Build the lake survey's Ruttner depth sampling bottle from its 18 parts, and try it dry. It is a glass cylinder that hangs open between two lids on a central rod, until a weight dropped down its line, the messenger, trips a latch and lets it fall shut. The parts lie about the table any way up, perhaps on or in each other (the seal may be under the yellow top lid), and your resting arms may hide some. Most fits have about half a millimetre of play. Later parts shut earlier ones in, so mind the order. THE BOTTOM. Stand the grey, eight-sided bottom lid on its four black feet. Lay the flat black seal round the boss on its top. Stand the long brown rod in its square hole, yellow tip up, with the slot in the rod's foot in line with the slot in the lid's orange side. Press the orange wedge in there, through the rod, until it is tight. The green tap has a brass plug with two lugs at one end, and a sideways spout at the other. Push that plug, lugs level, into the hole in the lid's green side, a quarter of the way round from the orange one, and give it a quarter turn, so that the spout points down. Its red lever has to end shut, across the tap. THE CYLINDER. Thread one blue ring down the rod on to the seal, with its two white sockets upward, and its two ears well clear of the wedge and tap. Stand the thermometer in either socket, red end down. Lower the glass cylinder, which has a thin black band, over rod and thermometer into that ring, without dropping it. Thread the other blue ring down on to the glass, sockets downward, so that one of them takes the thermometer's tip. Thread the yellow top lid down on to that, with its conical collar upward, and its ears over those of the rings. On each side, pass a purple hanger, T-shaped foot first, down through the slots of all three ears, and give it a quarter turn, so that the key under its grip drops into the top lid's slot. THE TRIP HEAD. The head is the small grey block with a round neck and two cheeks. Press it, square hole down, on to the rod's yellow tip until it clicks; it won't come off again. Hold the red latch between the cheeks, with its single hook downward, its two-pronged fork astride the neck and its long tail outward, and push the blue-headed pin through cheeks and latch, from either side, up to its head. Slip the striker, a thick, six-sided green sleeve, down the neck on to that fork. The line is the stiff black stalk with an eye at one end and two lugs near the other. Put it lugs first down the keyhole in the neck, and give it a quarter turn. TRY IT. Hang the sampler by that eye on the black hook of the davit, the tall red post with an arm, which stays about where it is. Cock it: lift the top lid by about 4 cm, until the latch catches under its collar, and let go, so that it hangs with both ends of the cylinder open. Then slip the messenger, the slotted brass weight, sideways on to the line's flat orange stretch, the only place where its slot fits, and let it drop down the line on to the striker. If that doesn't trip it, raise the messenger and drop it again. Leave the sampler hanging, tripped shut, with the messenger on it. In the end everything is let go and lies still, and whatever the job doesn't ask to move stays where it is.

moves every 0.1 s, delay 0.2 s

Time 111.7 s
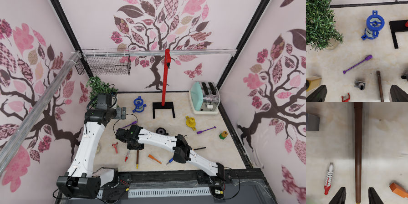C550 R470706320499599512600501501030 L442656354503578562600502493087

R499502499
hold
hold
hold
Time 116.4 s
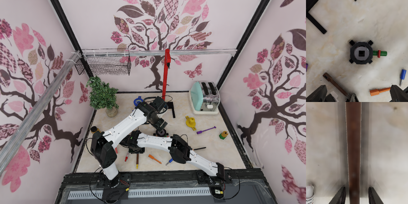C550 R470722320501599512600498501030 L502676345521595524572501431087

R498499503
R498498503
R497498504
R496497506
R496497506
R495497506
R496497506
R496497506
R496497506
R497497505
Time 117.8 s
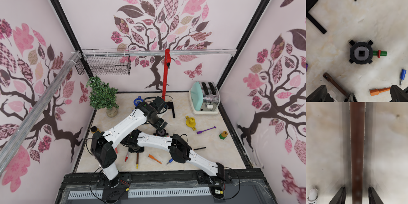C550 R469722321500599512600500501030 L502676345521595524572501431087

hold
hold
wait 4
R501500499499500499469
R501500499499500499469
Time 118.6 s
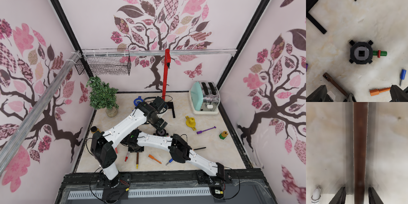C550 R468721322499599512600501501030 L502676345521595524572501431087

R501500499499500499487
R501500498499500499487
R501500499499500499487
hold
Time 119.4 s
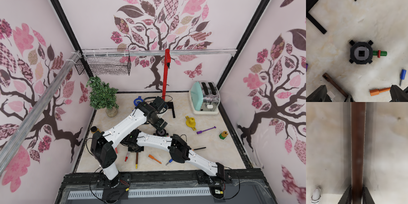C550 R469721322500599512600500501013 L502676345521595524572501431087

hold
L488494509502496498500
L476489517504492497500
L455481524507486495500
L438473528510481493500
L427468523512479492500
L427467519513478493500
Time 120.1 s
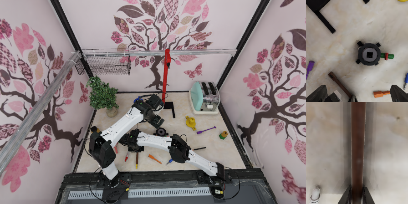C550 R469721322500599512600500501013 L495674350521594528578501438087

L427472513513478494500
L427476509512478495500
L427479502512478496500
L429479497512478497500
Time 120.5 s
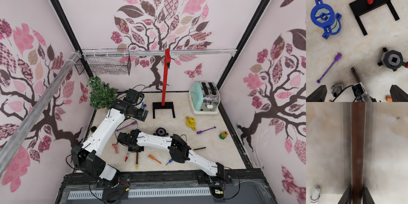C550 R469721322500599512600500501013 L468663356517587547593502464087

R502494498 L443483493511482498500
R503487497499500500490 L455486492510486499500
R500480502494500507490 L468492494507490499500
R495472508489501514490 L475495494505492499500
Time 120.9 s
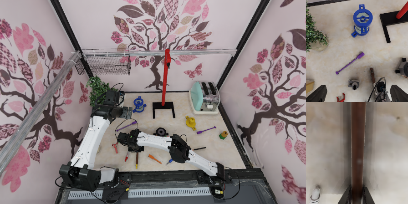C550 R469721322500599512600499502013 L450658355508581557599502484087

R499456520483503524490 L484498497504495500500
R503443532480506531490 L492499498503497500500
R514434540480507536490 L497500499
R518427543482507541490 L497500499
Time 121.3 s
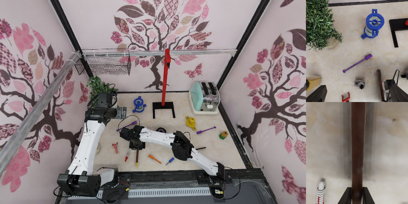C550 R471716324492600499600508498013 L443656354503579561600502492087

R518421538486505545490 L497500499
R516417535489503549490 L497500499
R516416535494501551490 L498499499
R519416536498500552490 L498498500
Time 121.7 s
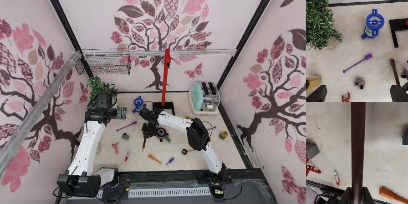C550 R484702339463590479592533477013 L443656354503579561600502492087

R523416540503498553490 L498499500
R527415543508497554490
R532422544513497551490
R538429543517497547490
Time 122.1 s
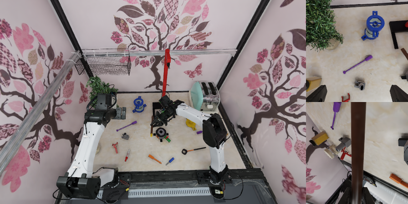C550 R495685353427564476568563462013 L442656354503578563600502493087

R535440533518496539490
R531448524519496532490
R522457513517495524490
R517466507515496518490
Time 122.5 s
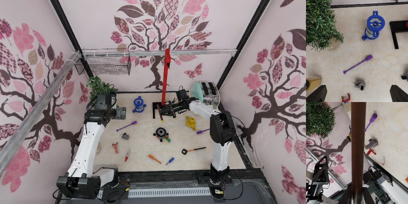C550 R511673371406532486535585461013 L442656354503578563600502493087

R508471501514495513490
R503476497512496510490
R501479496511496508490
R500480496511497507490
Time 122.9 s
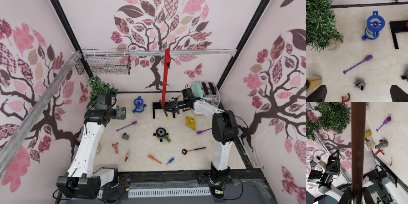C550 R515670373404523486527590464013 L442656354503578563600502493087

R500481497510497506490
R500481497510498506490
R501482497509498505490
R501483498508499504490
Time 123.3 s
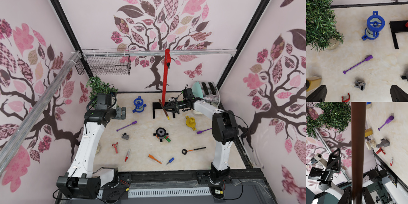C550 R515669373403521485525591466013 L442656354503578563600502493087

R501486500506499503490
R500492500504500501490
hold
hold
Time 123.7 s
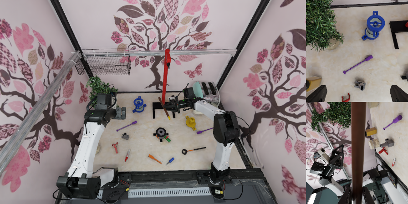C550 R515665372403517485521594473013 L442656354503578563600502493087

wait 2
L512492523510510502500
L524484546520520503500
L536487562526529505500
L544493569528533507500
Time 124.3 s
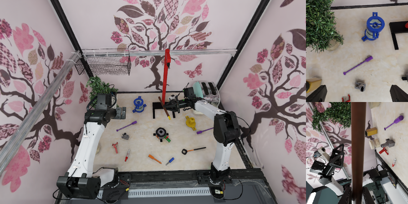C550 R515665372403517485521594474013 L443655356504576565600503491087

L550498564529536509460
L553495559532536510460
L553490551534535510461
L553488545536535511481
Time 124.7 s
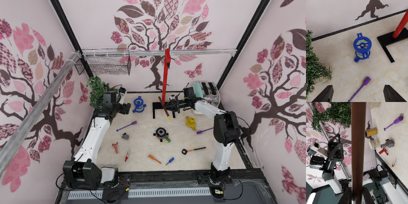C550 R515665372403518485521594474013 L453660376522560576591515462049

L552488536537534511491
L552489529538533512500
L551490519539531512500
L551489512540531512500
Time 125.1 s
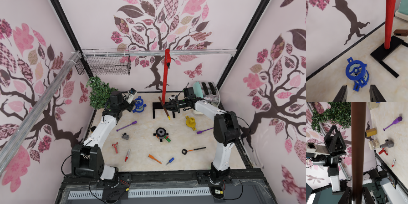C550 R515665373403518485521594474013 L464662387539544581576533444030

L549491503541529512500
L547491498542528512500
L545493490542527512500
L543493485543526511500
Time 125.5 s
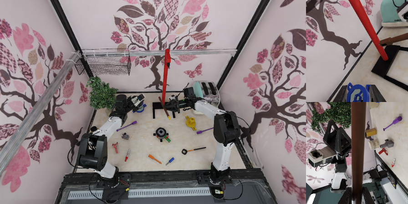C550 R515665372403518485522594473013 L476665392558525578555559441030

L541495480543524511500
L541498476543522511500
L541503477537519509500
L541507480531516508500
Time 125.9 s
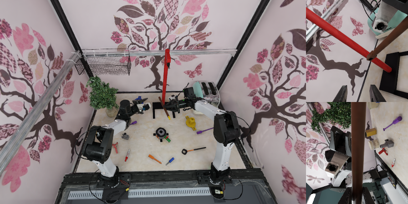C550 R515665372403518485522594473013 L487667390573507568534583455030

L536507485522513505500
L531508489516510504500
L520504493510506502500
L512501496507504501500
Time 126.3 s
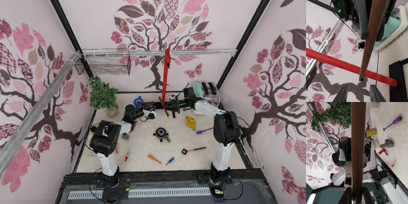C550 R515665372403518485522594473013 L499670385583497556521594473030

L507499499505503501500
L506500499503502501500
L506501500
L506502500
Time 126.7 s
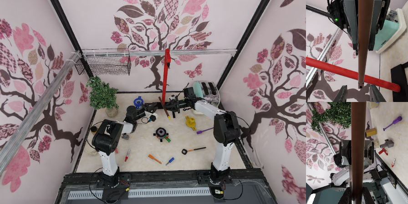C550 R515665372403518485522594473013 L502670384584495554519596478030

L505502500
L504501501
L502499501
L501498501
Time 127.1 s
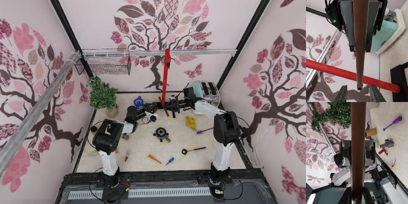C550 R515665372403518485522594473013 L503671384585495553518596479030

hold
hold
hold
L505498502500502497500
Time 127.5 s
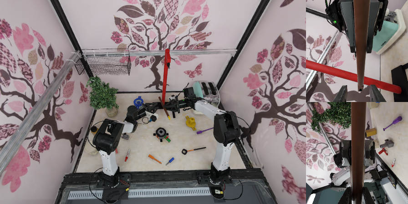C550 R515665372403518485522594473013 L503670384585495552518596480030

L510496504500504494500
L515500509499503495500
L517504512497502496500
L516502511497501497500
L515499509
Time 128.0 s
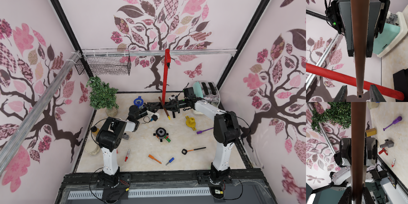C550 R515665372403518485522594473013 L508671387587492549521596480030

L511498507498499498500
L508498507
L503501507497498499500
L500503506496498500500
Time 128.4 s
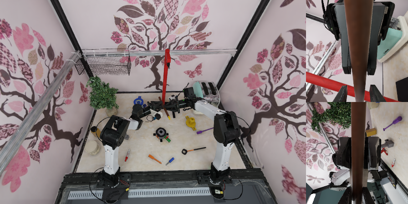C550 R515665372403518485522594473013 L513670388588489546522596481030

L498505505496498500500
L498505505496498500500
L498505504496498500469
L498505504496498500469
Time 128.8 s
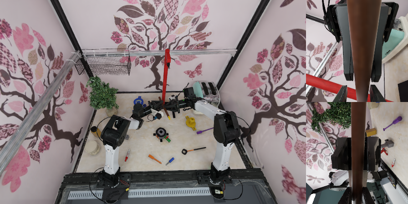C550 R515665372403518485522594473013 L514669389588489546522596481030

L497503504497497500486
L497503504498497500487
L497503504498498500487
L497503504498498500490
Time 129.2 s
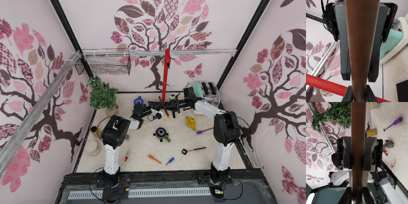C550 R515665373403518486521594475013 L514670389588490546522595479014

L497503503
L498503503
L499503503
L499503502
L499502502
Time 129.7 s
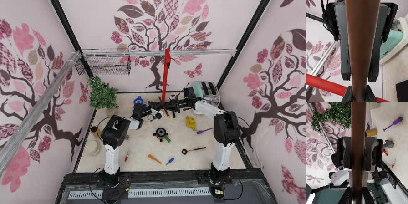C550 R515665373403518486521594474013 L514670389588490546522595479014

L498502502
L498502502
L499502502
L499502502
L499502502
L499502502
L499502502
L499502501
L499502501
L499502501
L499502501
L499502501
L499502501
L499502501
L499502501
L499502501
L499501501
L499501501
L499501501
R500500500500500500514
R500500500500500500513 L499502501
R500500500500499500511
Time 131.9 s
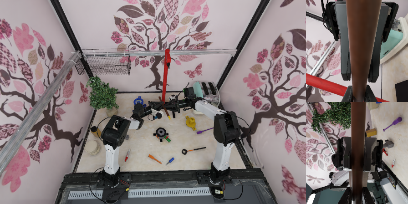C550 R515665373403518486522594474014 L514670389588490547522595478014

L504492491503505499490
L507489487504508498490
L507488487504508498490
R507499503 L507489488503508498490
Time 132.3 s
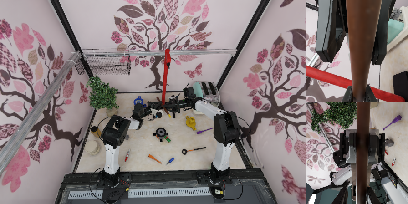C550 R515665372403518485522593472025 L511673392584494554522595477014

R514498504 L507490488503507499490
R519499504 L506492490502506499490
R525500506500501501500 L504494492502505500490
R528502507 L502497495501503500490
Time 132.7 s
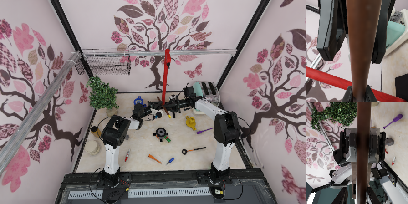C550 R516663372403519484522594474025 L512672391585491552523595478014

R525508503496501499500 L500496499
R515515499494500498500 L499496502
R507518497493499498500 L498495503
R503518497493499498500 L498495503
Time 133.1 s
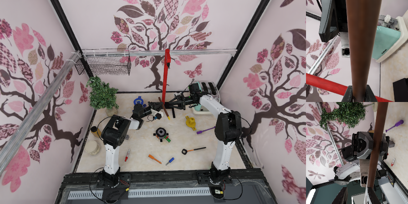C550 R524658375402517487520596479025 L513672389588491547521595477014

R501516499494500498500 L498495503
R501515500494500498500 L498496503
R501515501494500499500 L499496502
R501514501495500499500 L499496501
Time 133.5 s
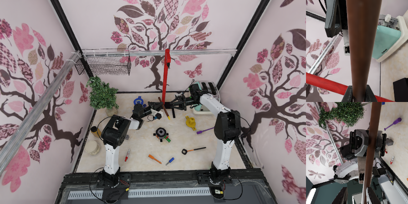C550 R525659374403517486520595478025 L513672389588491547522595477014

R501510501496500499500 L500496500
R501504500 L500496500
L500497499
hold
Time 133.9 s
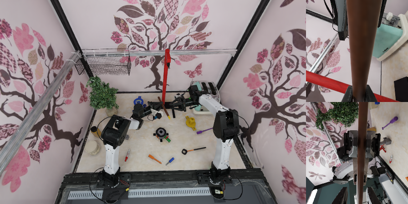C550 R525663374403518484521594474025 L513671390587491549522595478014

hold
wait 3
L498498490486497495490
L496495480471494490490
R496508489509501490500 L495491464462492486490
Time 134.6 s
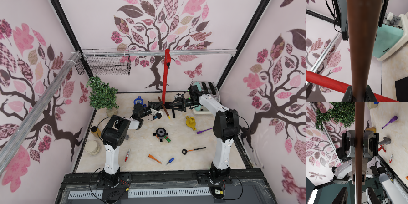C550 R525663374403518484521594474025 L513671390587491549523595477014

R492516477518501479500 L495489456460491483490
R491519458526500472500 L492501457459490483490
R491511446533498469500 L489515463457488483490
R497511445538497470500 L489526471455487484490
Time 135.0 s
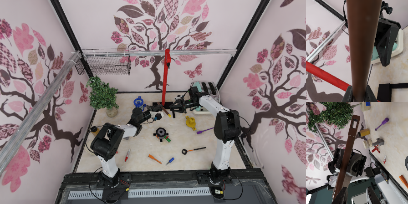C550 R525668368406532486534592479025 L512664372582495556539578451014

R504518452539497470500 L490531476455485484490
R511529463540498471500 L493530481458485484490
R514535470540498472500 L495531484460484484490
R516537479542499474500 L498532488465485485490
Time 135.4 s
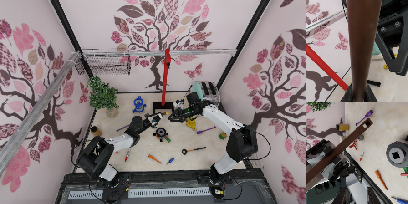C550 R523670349417556493555583509025 L510668361577504564554551433014

R516535487544499476500 L501533491470487487490
R514534496545500478500 L502532495476489491490
R513532503546501480500 L502530497481491493490
R511529506546503482500 L501528499485493495490
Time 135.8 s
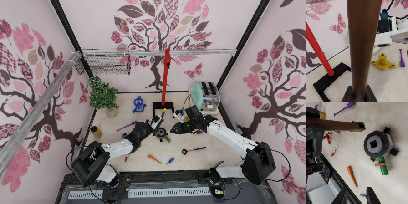C550 R528684336434574510571558539025 L511675354570514570567520428014

R509525507547504485500 L501529500487494497490
R507520501542503489500 L502526500490496499490
R505516497537502493500 L503522499493497500490
R504509497528502497500 L503517499495499501490
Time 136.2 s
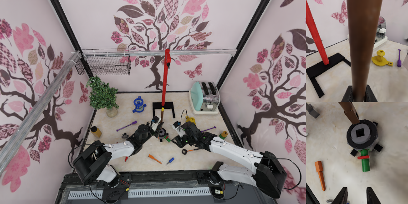C550 R532701328449578536576521562025 L512681352566520572573505432014

R503505497522502499500 L502514500497499501490
R501496504516504502500 L502510501
R500491508512504504500 L503510501
R500488511510505505500 L503510500
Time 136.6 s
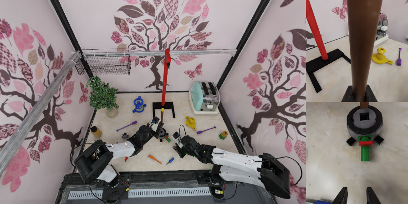C550 R533708323452574547573504568025 L512683352565521573574503433014

R500490509508504505500 L503509500
R501492507507504504500 L502507500
R501493506506504503500 L502502500
R500493505505503503500
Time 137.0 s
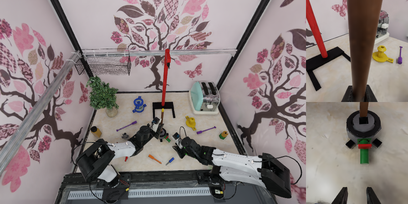C550 R533707324452571551574502567025 L512685352565523572574503433014

R499495503503502502500
R500498502
hold
hold
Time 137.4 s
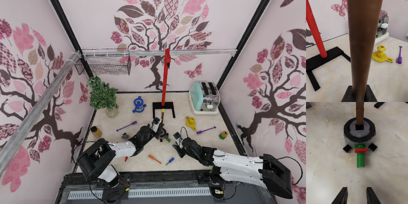C550 R533705325452568555575500566025 L512685352565523572574502433014

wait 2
L499503501
L498506501499498500490
L498508501499497500490
L497506500
